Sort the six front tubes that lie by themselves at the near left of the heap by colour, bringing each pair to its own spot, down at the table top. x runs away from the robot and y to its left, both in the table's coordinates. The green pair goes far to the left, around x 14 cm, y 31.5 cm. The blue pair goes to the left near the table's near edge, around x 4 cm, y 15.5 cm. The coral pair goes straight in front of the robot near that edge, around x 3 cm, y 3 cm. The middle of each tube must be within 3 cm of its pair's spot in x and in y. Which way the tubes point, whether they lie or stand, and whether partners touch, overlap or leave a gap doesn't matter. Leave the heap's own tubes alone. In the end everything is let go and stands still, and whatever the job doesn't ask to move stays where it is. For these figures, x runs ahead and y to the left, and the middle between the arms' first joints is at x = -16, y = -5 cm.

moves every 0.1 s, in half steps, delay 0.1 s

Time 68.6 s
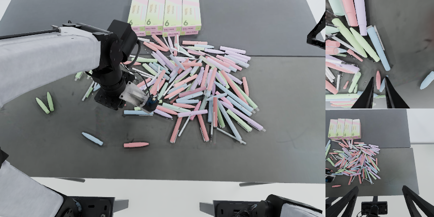C566 R571561309500586551600502497095 L471631313500600501459501409024

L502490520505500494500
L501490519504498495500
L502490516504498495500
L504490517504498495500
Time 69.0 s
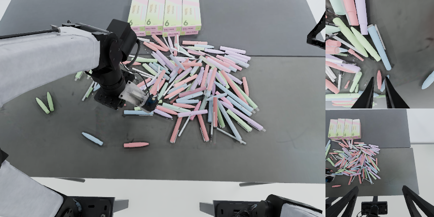C566 R571561309500586551600502497095 L471631313500600502459502409024

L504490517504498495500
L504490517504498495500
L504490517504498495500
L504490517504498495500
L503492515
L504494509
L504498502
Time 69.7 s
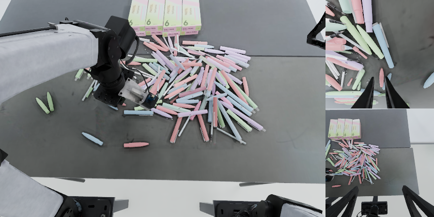C566 R571561309500586551600502497095 L471630315501600503460504409024

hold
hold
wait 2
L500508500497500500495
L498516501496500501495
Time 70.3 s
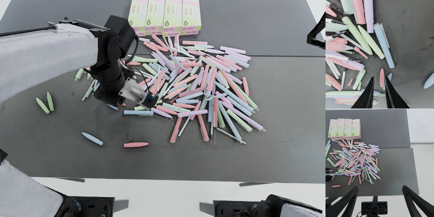C566 R571561309500586551600502497095 L471630315502600503460504409023

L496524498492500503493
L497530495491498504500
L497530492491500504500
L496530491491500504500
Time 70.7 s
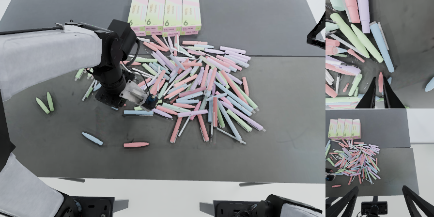C566 R571561309500586551600502497095 L471635314500600498460498409016

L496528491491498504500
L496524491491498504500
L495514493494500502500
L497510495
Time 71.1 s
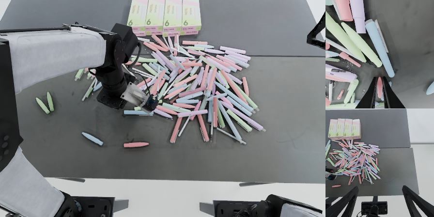C566 R571561309500586551600502497095 L471636314500600496460496409016

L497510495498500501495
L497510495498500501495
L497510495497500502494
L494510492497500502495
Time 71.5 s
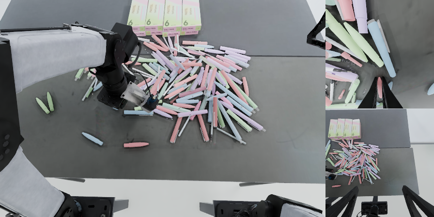C566 R571561309500586551600502497095 L471636315500600497460497409010

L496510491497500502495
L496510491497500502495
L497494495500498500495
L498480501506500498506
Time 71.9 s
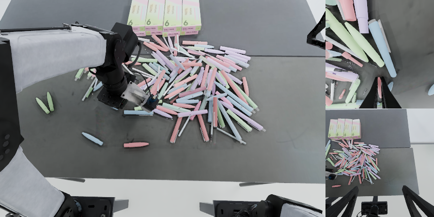C566 R571561309500586551600502497095 L471636315500600497460497409009

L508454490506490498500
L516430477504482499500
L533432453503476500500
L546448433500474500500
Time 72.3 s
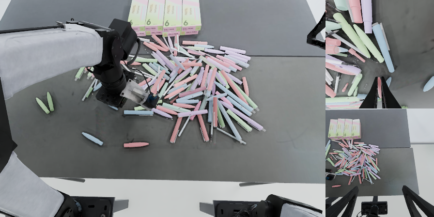C566 R571561309500586551600502497095 L473629314501600500464501407009

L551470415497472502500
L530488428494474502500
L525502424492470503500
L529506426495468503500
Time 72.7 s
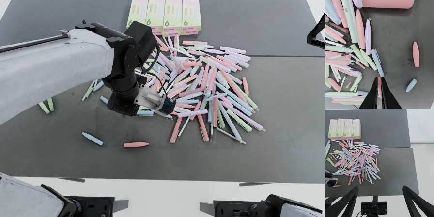C566 R571561309500586551600502497095 L481626305502600500471501404009

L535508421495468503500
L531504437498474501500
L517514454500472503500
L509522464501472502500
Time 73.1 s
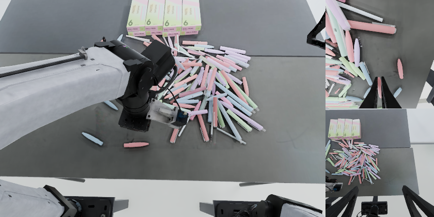C566 R571561309500586551600502497095 L488628295501600498482498402009

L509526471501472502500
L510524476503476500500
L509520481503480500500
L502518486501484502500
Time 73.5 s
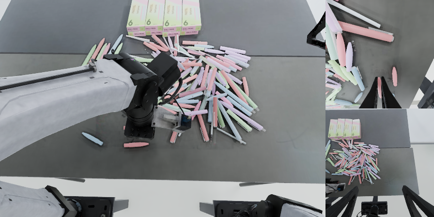C566 R571561309500586551600502497095 L489631292501600499491499400009

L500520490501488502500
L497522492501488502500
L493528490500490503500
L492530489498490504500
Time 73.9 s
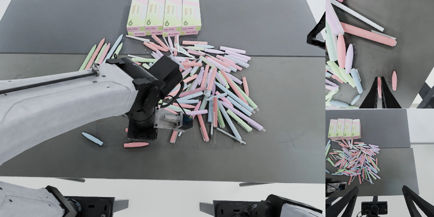C566 R571561309500586551600502497095 L490632293502600500495500400009

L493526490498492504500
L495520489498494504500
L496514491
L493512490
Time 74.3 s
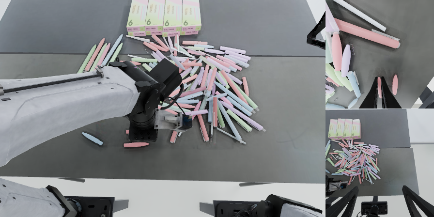C566 R571561309500586551600502497095 L490634293502600499497499400009

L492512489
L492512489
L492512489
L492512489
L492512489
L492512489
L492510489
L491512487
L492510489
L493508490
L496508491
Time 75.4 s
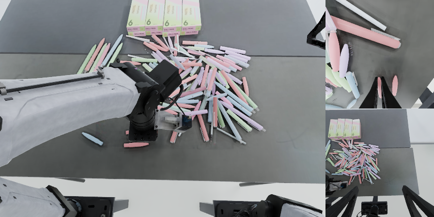C566 R571561309500586551600502497095 L490634292502600499498499400009

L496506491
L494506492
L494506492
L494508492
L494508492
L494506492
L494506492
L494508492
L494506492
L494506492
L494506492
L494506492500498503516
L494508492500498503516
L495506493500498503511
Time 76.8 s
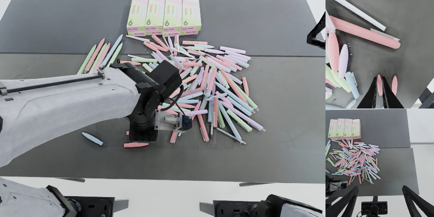C566 R571561309500586551600502497095 L490635292501600499498499400024

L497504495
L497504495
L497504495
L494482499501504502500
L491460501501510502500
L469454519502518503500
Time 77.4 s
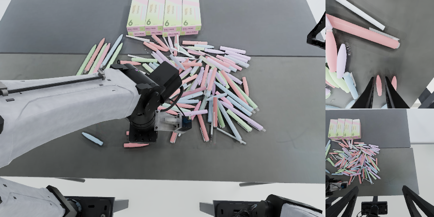C566 R571561309500586551600502497095 L489635291500600498498498400024

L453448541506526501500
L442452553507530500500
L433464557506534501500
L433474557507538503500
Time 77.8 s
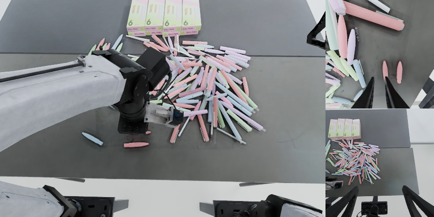C566 R571561309500586551600502497095 L482630298501600498489498401024

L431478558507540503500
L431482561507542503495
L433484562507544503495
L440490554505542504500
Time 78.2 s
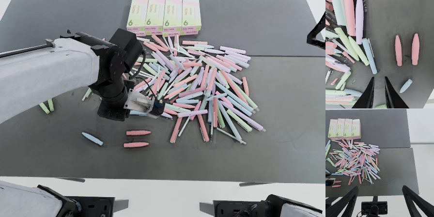C566 R571561309500586551600502497095 L471628307502600501476501403020

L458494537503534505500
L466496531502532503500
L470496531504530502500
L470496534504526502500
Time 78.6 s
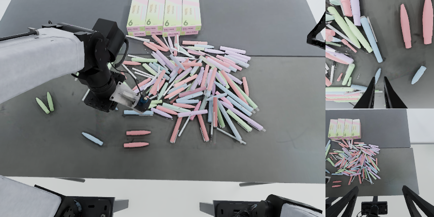C566 R571561309500586551600502497095 L464628311501600501461501408020

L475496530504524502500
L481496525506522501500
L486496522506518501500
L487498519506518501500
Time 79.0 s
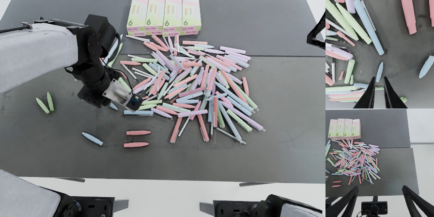C566 R571561309500586551600502497095 L462629314501600501454502411020

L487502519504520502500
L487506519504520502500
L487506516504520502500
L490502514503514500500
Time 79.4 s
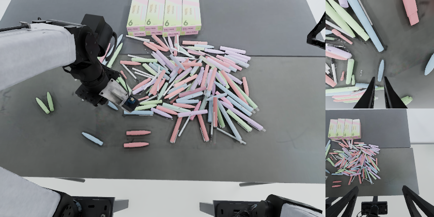C566 R571561309500586551600502497095 L460630315501600502447502415020

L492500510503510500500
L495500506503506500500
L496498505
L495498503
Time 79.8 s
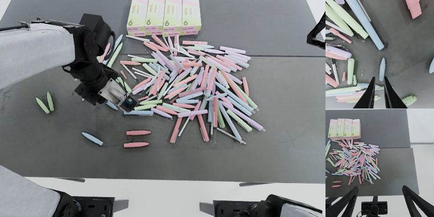C566 R571561309500586551600502497095 L460630316501600503445504417020

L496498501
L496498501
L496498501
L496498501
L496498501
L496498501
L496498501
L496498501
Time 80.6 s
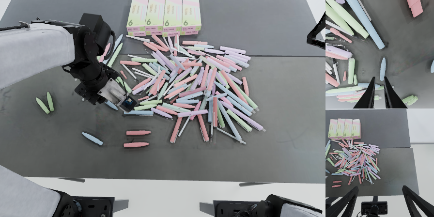C566 R571561309500586551600502497095 L460630316501600504444504417020

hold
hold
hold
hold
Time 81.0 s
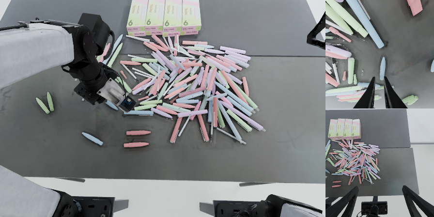C566 R571561309500586551600502497095 L459630316501600504444504418020

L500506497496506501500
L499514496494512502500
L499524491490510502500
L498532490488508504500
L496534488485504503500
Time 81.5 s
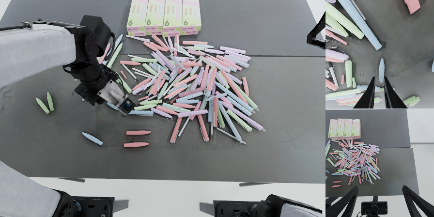C566 R571561309500586551600502497095 L459633315501600500440500420020

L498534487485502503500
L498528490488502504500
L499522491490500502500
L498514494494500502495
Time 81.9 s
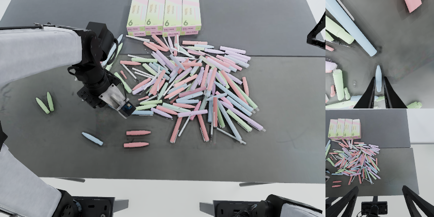C566 R571561309500586551600502497095 L459636314500600495439496421020

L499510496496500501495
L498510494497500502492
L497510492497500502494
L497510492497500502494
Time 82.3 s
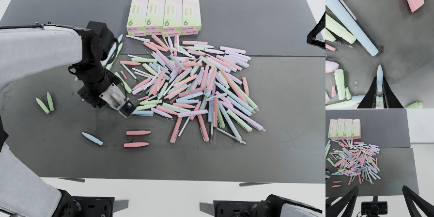C566 R571561309500586551600502497095 L459636315500600496439497421011

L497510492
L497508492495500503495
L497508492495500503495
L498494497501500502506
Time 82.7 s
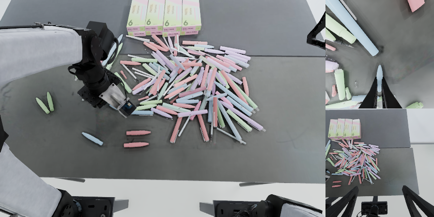C566 R571561309500586551600501497095 L459636315500600496439497421010

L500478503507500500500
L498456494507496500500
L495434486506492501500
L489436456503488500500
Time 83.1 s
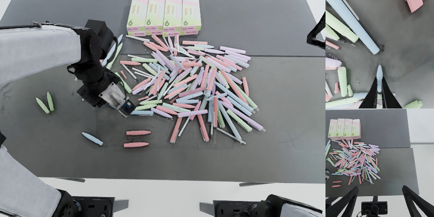C566 R571561309500586551600501497095 L459631315501600499440500420010

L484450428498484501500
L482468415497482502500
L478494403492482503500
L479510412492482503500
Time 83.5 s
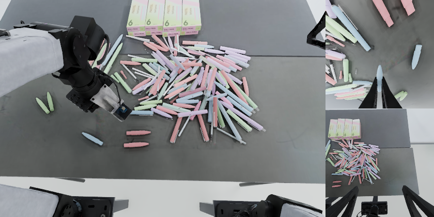C566 R571561309500586551600501497095 L457625306501600501444501417010

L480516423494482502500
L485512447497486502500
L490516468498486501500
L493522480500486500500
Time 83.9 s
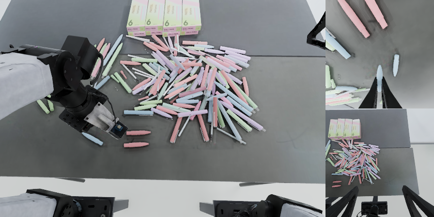C566 R571561309500586551600501497095 L455628296501600498448498415010

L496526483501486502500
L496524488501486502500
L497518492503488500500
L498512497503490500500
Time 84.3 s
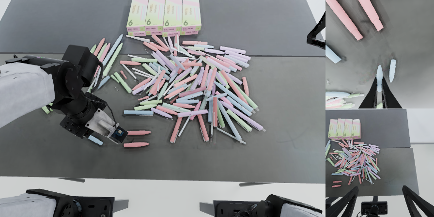C566 R571561309500586551600501497095 L455632294501600497452497412010

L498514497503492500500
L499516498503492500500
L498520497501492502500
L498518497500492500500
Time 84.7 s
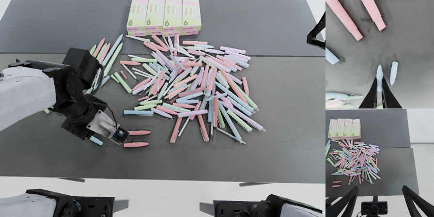C566 R571561309500586551600501497095 L455633294501600498453499412010

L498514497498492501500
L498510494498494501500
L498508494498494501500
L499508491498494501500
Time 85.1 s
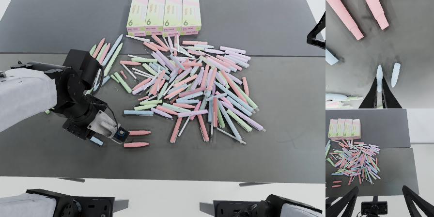C566 R571561309500586551600501497095 L455634294501600499454499411010

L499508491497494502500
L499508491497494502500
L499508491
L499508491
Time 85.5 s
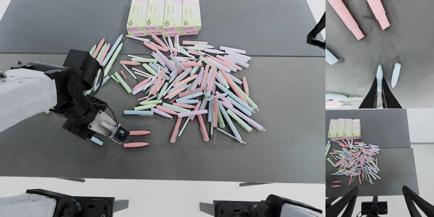C566 R571561309500586551600501497095 L455634294501600499455500411010

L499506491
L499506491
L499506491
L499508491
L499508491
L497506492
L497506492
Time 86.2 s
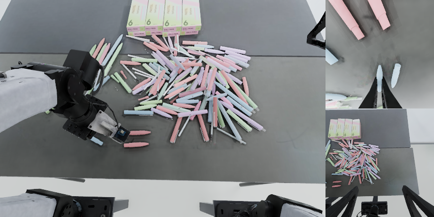C566 R571561309500586551600501497095 L455634294501600499456499410010

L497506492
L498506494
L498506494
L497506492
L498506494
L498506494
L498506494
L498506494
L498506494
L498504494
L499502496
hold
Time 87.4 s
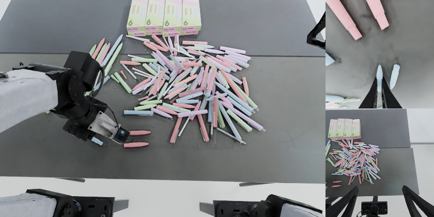C566 R571561309500586551600501497095 L454635294500600498457498410010

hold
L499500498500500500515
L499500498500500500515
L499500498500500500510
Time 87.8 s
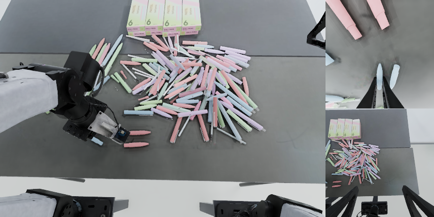C566 R571561309500586551600501497095 L454635293500600498457498410024

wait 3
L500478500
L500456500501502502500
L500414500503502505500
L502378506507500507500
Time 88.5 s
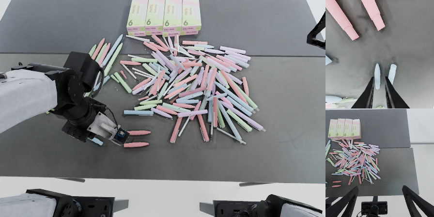C566 R571561309500586551600501497095 L454632293499600497457497410024

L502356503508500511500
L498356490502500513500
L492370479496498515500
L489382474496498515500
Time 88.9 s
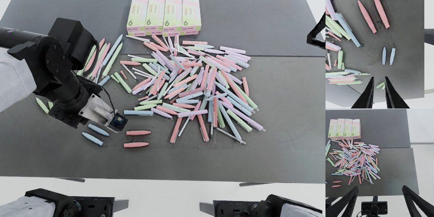C566 R571561309500586551600501497095 L455610297495600505456502410024

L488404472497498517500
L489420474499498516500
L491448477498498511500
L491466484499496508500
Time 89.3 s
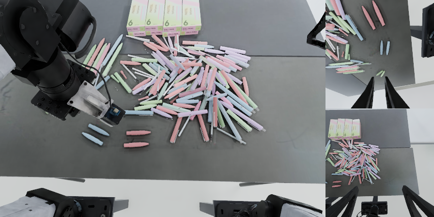C566 R571561309500586551600501497095 L455599295489599505456499410024

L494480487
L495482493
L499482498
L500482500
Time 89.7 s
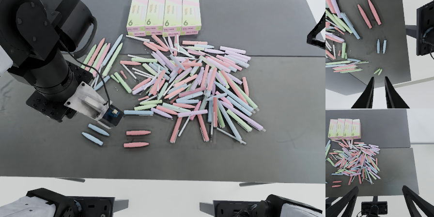C566 R571561309500586551600501497095 L454598293487599502457496410024

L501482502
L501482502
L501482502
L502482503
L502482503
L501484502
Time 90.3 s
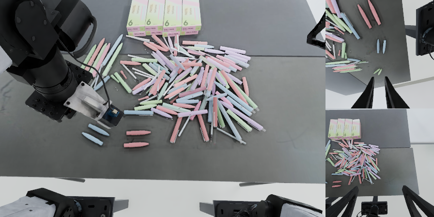C566 R571561309500586551600501497095 L454597294487599503457497410024

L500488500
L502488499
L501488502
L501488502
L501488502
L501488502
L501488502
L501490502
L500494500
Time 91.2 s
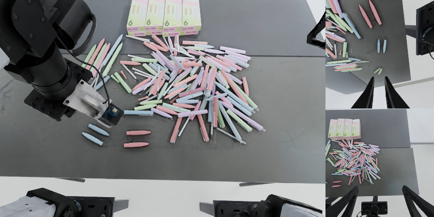C566 R571561309500586551600501497095 L454596294487599503457498410024

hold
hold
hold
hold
